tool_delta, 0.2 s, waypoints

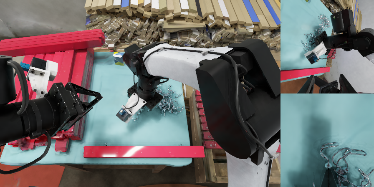R 6 555 244, -10 99 -14, -74 2 67, 1. L -109 336 163, 58 62 53, 64 -75 18, 43. Camera 569, 0 88 48, 100 0 0

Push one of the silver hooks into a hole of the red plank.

R502500481498499500499 L500500500500500500499
